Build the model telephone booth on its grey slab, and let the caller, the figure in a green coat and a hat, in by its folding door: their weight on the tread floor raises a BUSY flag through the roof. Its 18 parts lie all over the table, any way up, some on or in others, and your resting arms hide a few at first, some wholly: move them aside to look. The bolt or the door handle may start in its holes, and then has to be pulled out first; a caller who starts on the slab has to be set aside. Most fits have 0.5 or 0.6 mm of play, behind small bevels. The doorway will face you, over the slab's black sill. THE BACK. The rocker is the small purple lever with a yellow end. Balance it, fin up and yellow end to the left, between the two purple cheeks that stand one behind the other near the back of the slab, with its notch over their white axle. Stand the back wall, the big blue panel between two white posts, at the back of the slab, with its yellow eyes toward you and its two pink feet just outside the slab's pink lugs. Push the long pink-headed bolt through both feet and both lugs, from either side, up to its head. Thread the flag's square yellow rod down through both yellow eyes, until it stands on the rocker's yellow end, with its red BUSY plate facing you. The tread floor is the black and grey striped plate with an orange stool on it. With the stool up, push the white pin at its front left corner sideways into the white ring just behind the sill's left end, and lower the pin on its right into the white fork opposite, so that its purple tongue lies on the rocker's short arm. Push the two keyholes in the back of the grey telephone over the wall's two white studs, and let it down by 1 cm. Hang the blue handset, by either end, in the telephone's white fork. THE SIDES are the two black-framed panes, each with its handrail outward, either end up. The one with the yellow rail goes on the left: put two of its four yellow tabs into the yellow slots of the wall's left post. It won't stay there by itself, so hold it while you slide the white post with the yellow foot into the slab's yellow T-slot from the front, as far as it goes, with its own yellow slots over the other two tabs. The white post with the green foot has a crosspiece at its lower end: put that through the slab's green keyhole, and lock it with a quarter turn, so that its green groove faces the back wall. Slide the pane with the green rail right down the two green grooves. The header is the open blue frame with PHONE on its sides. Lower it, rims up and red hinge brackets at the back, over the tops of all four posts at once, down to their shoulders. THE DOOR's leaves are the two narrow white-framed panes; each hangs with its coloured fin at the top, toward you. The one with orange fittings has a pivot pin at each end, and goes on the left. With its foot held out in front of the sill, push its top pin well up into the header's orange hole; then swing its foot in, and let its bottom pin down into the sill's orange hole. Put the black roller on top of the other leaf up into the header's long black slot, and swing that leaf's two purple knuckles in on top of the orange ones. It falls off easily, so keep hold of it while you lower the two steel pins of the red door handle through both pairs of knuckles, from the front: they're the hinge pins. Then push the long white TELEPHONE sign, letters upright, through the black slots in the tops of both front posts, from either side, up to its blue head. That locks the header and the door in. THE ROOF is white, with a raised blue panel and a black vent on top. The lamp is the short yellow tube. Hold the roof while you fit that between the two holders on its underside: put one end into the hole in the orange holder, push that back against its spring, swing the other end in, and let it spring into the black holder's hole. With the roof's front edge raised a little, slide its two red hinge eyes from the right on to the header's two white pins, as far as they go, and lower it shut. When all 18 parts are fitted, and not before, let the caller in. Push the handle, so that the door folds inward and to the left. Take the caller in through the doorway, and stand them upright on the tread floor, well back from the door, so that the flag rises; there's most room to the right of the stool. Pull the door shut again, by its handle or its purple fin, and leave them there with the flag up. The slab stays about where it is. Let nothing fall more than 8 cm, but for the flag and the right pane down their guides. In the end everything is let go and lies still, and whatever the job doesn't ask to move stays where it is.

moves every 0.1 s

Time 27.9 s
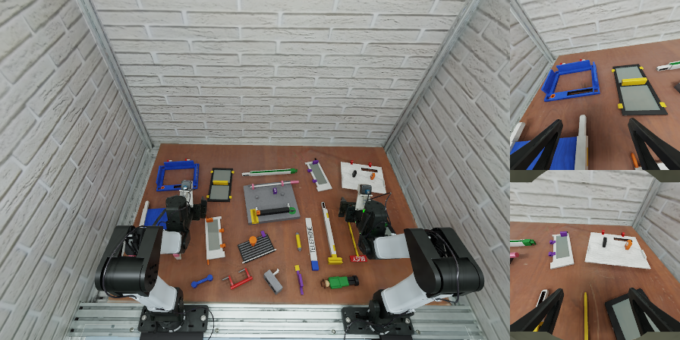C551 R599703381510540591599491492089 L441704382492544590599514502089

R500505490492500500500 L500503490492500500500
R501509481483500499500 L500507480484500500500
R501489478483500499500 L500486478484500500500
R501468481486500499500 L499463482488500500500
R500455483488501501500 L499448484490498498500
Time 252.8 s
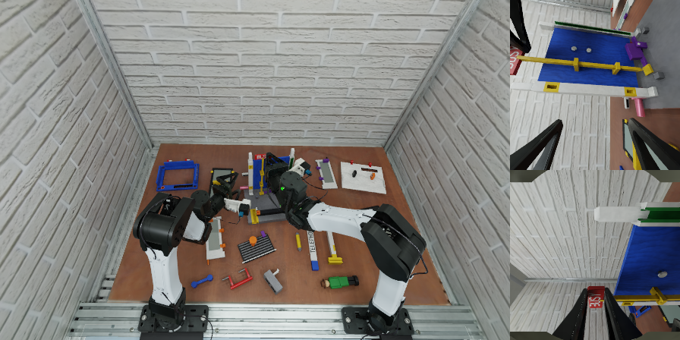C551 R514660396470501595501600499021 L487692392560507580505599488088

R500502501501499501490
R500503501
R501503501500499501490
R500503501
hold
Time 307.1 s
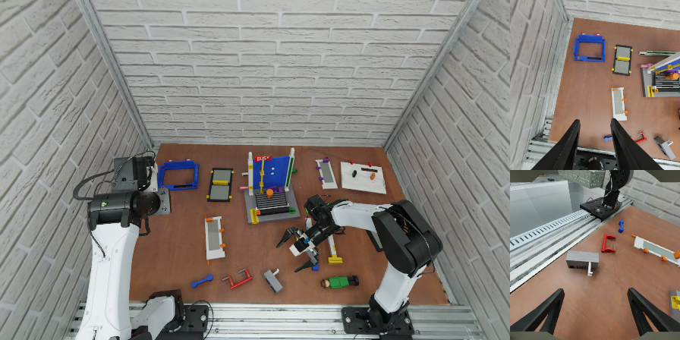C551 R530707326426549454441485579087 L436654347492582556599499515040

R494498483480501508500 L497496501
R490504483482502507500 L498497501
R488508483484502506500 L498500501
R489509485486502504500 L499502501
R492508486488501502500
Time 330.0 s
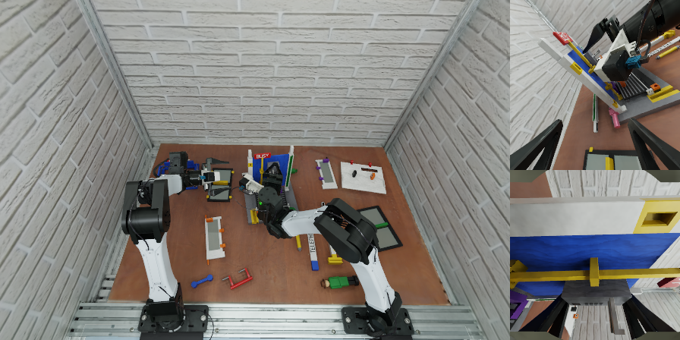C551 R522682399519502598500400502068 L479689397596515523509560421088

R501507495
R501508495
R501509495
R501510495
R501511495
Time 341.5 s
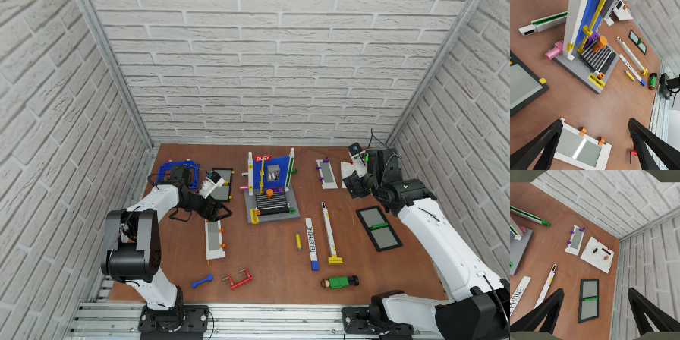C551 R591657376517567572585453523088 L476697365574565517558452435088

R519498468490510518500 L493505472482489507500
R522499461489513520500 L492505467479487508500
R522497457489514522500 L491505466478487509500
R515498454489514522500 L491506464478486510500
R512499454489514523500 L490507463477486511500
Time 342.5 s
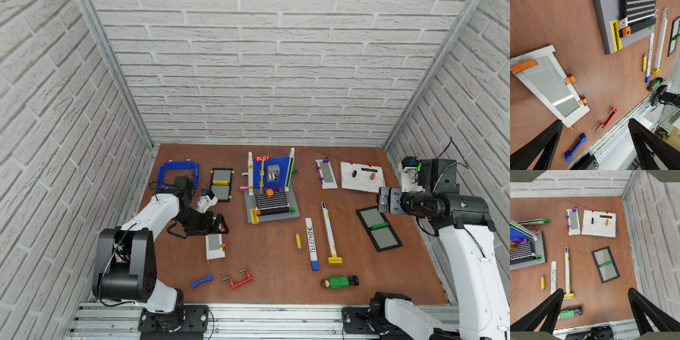C551 R605653350509581558599495491088 L471702344554584500583446485088

R503497486498505507500 L484507463479484515500
R502497491498503505500 L483506462480484516500
R500498494498501503500 L483505463480484517500
R499498496498500503500 L483505463481484518500
R499498496 L482504463481484518500
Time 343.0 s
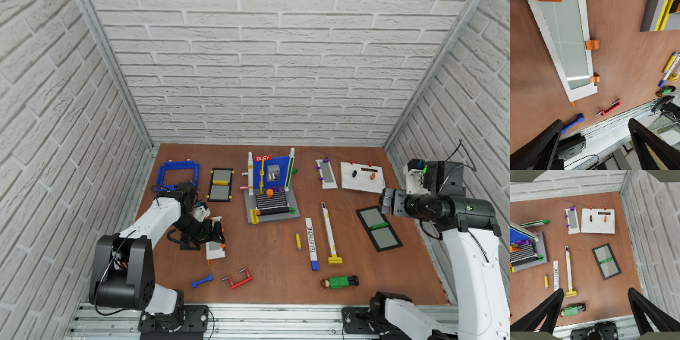C551 R606653348508582557599499488088 L467704333541591488591461512088

R499498497 L481504465483485518500
R499498497 L481502467484486518500
R499499498 L483501470487488516500
R499501498 L484500472488490515500
R500502499 L485500473489491514500
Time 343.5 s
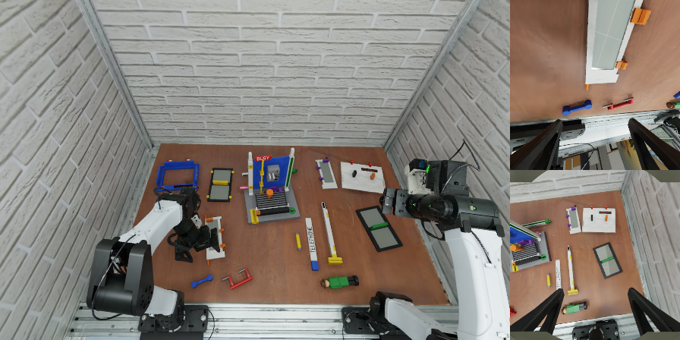C551 R605652347507582556599501487088 L463705326528594479593479530088

R500502500 L485500474490491514500
L485500477491491514500
L485499479493491513500
L488505481495492512500
L490510481496493510500
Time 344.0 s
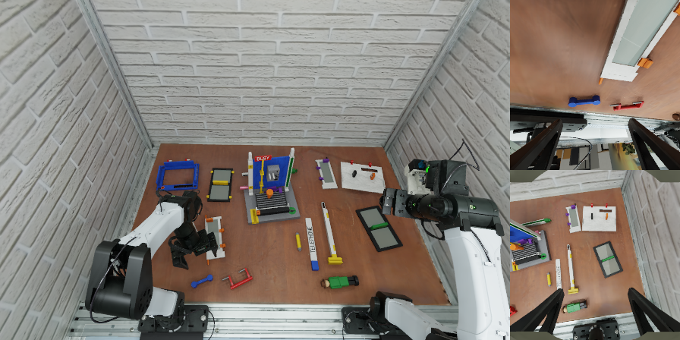C551 R605653347506583555599501487088 L461706321520594474591492541088

L492511484497495508500
L494509489498497506500
L495507491499499505500
L495508490499501504500
L495508488498501503500
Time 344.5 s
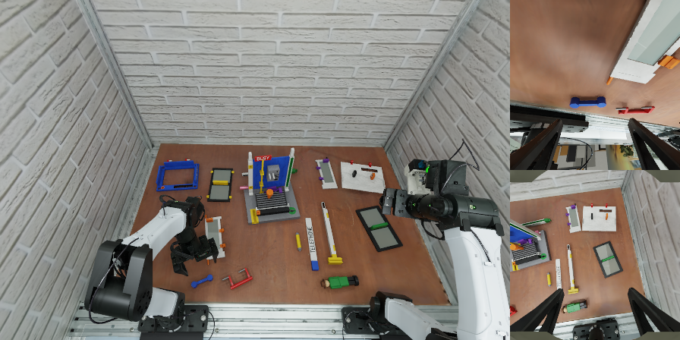C551 R605653347506583555599501487088 L461709317517594471590497544088

L495508488498501503500
L496507489498502503500
L496506490499502503500
L495504492499501503500
L495502493
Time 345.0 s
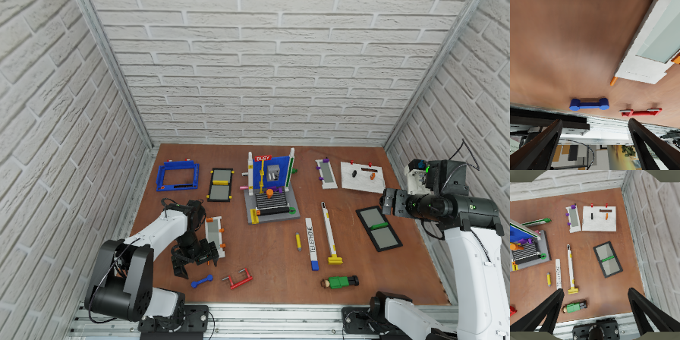C551 R605653347506583555599501488088 L461711316517594470591497542088

L495501494
L495501493
L495501493
L495500494
L496499496
L498499497
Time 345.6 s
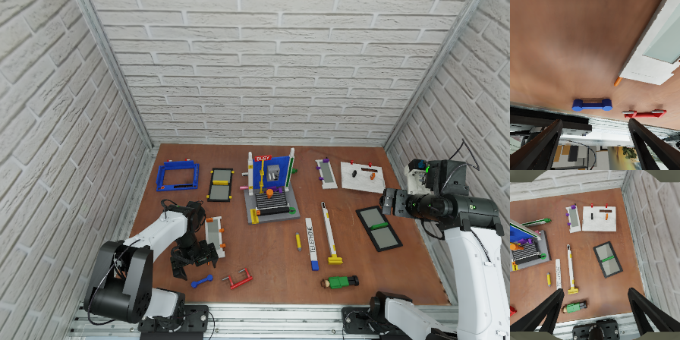C551 R605653347506583556599501488088 L460712315515594471591499542088

L498499497
L499499497
L500499498
hold
hold
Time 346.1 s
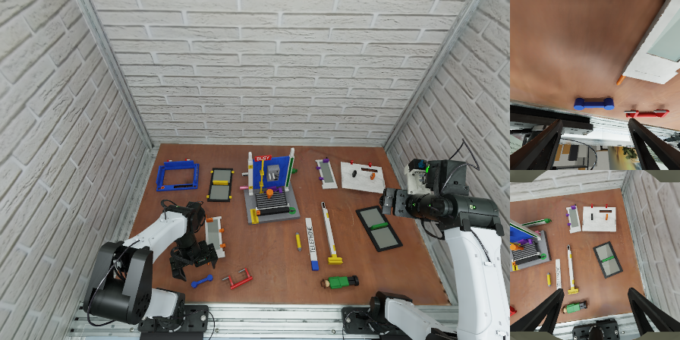C551 R605653347506583556599501488088 L460711314514594470591500542088

hold
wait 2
L501508497
L502514494
L502517493
L503516498
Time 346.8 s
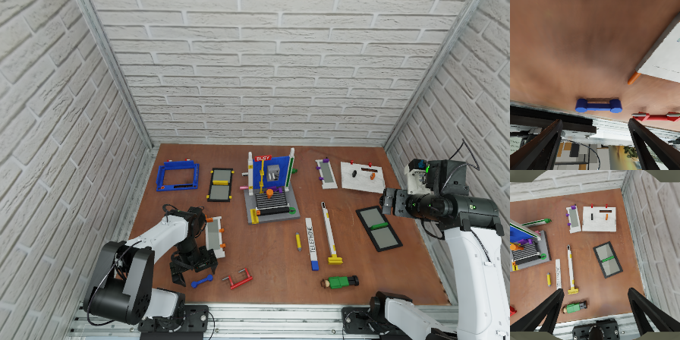C551 R605653347506583556599501488088 L459715310513593467591502542088

L504514502503499498500
L504513504503499498500
L503511504502499498500
L504511504
L504511502
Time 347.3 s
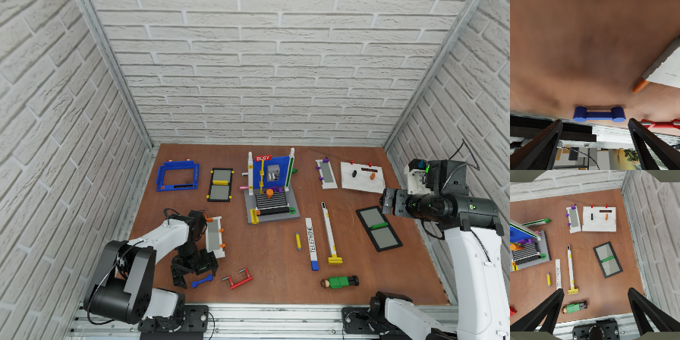C551 R605653347506583556599501488088 L459718310513594469591501542088

L504512501
L504510501
L504508503
L504505503
L504504503
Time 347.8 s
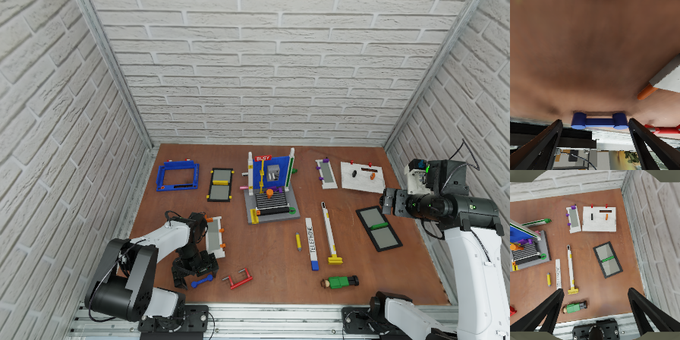C551 R605653347506583556599501488088 L460720310513594469591501542088

L504503502
L504503502
L503503501
L502502501500500499471
L501501500500500500471
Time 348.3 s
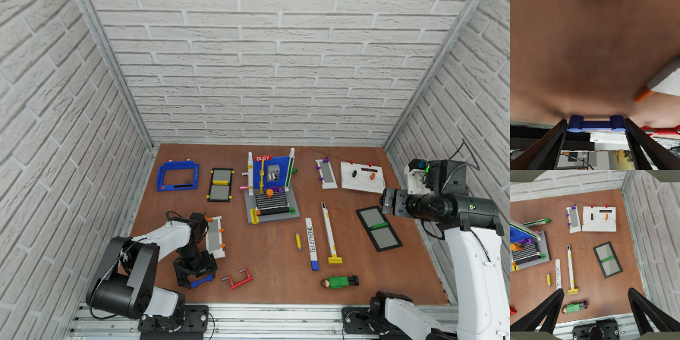C551 R605653347506583556599501488088 L460721310514594469591500542073

L500500500500500500484
L500500500500500500489
L500500501500500500489
L500500501500500500489
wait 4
L498487493497500501490
L496474486493500502490
L497467496498498504490
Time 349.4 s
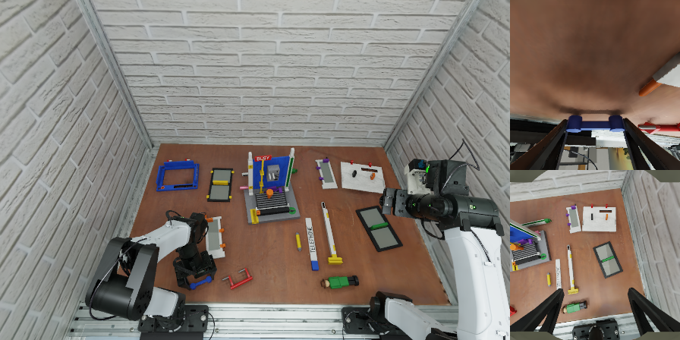C551 R605653347506583556599501488088 L460718309514593466590502543071

L498465509505497505490
L501474522512497507490
L502483528516497509490
L504487532518497510490
L506487538521496510490
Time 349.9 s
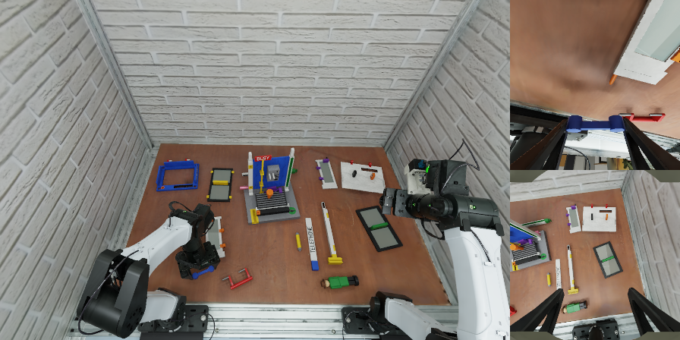C551 R605653347506583556599501488088 L463711316508597479590502544071

L511484545526494508490
L514481550529494506490
L512483543525494504490
L514481545525494502490
L518480546526494500490
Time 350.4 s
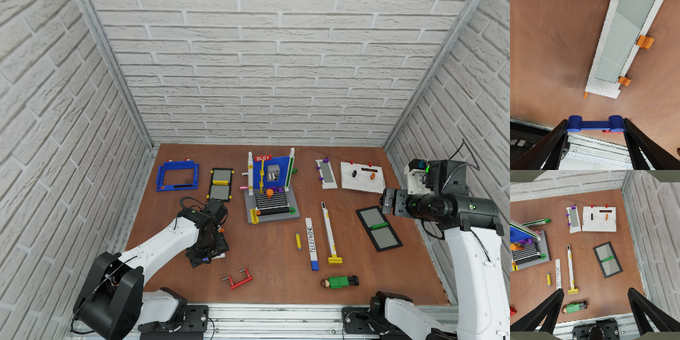C551 R605653347506583556599501488088 L469708328503600503588496547071

L518480543524495499490
L522477546526495497490
L524475548527494496490
L524476545525495496490
L527474547526494495490
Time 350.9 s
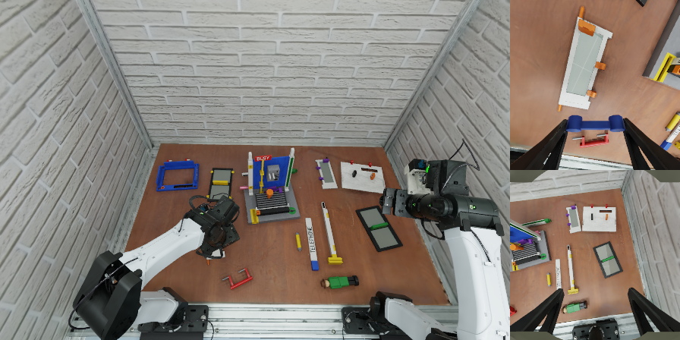C551 R605653347506583556599501488088 L477705338506597526587483547071

L529474548527493494490
L527475545525494494490
L528472546526493492490
L531469547527492490490
L529469543525493490490
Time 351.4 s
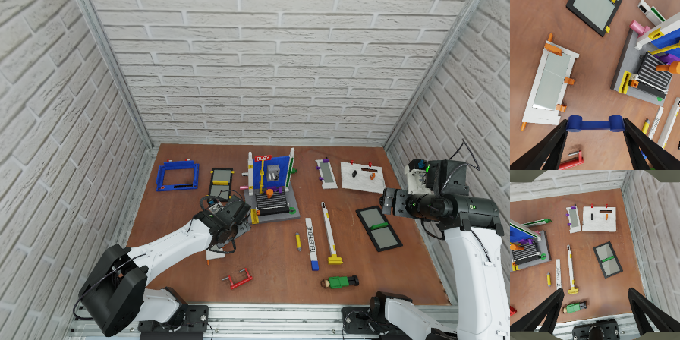C551 R605653347506583556599501488088 L487701349510588546583467545071

L531467544526492488490
L533464545528491487490
L529466540525492488490
L531463540526491486490
L532460541527490484490
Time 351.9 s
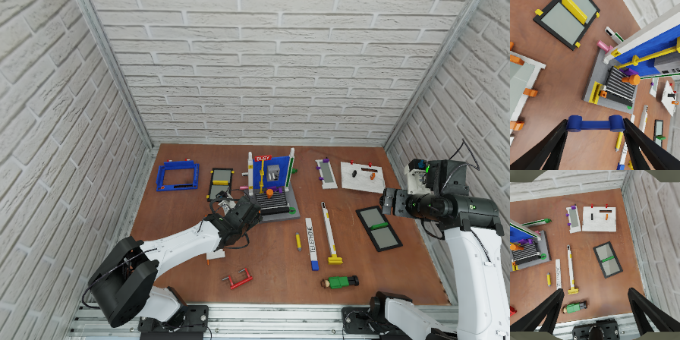C551 R605653347506583556599501488088 L498697359516575564576449541071

L526464534523491486490
L527463534524491484490
L528460534526489482490
L531459534527488479490
L531459531527488476490
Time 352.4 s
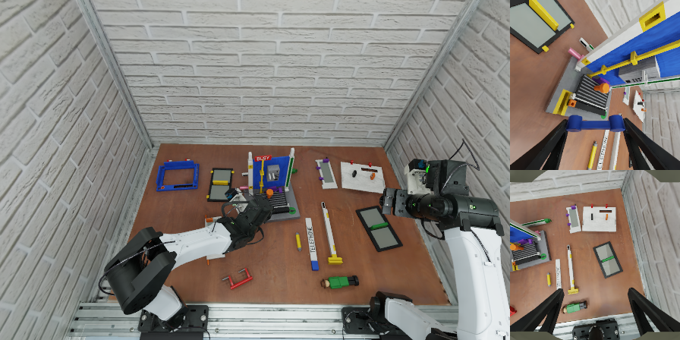C551 R605653347506583556599501488088 L509692367521557579564430533071

L527457529527487474490
L524456526526487472490
L520458521525487471490
L517460518524488470490
L513462515522489469490
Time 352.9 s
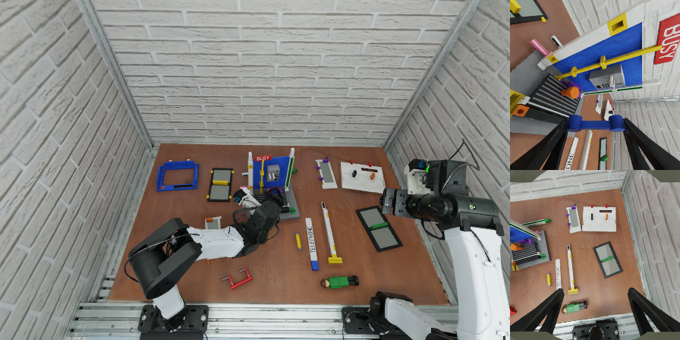C551 R605653347506583556599501488088 L519686374524532592540410521071

L511464514521489469490
L507469512519491472490
L504475510517493475490
L500479509514494479490
L497482508512495482490
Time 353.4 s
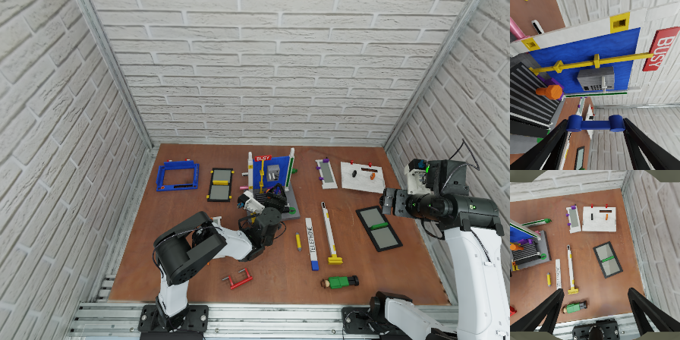C551 R605653347506583556599501488088 L523685377524513596517402509071

L496483507510495484490
L494484506509495486490
L494485506509496487490
L493487506509496487490
L493490505507496489490
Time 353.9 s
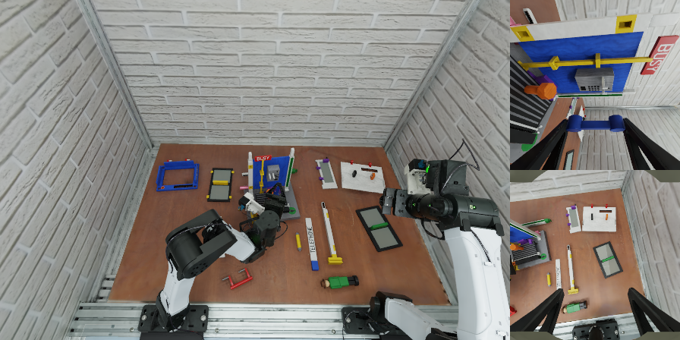C551 R605653347506583556599501488088 L524685378523505597506400504071

L492491505506496491490
L491490507505496493490
L492491508504497495490
L492492512504498496490
L495491513504499496490
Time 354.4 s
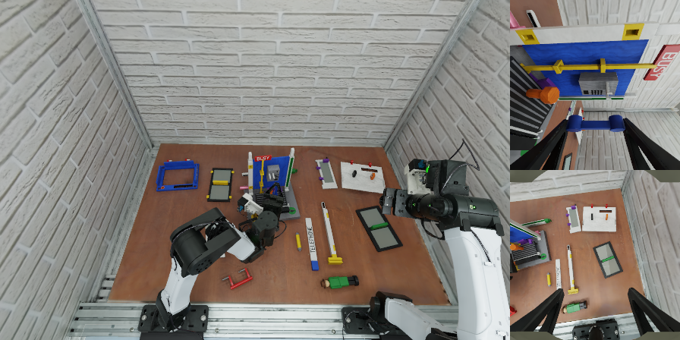C551 R605653347506583556599501488088 L522687380522504598504400503071

L496489513504499496490
L498486512504499495490
L499483513505499495490
L498483514505498495490
L497485514504498496490
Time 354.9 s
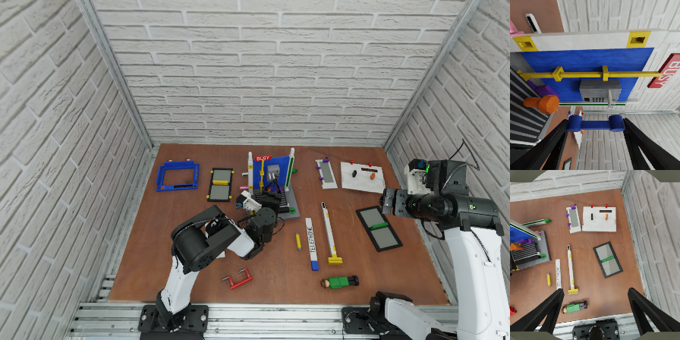C551 R605653347506583556599501488088 L521687384521504598503400503071

L498486511504498496490
L499487508504499496490
L500488506504499497490
L500488506504499497490
L499487506504499497490
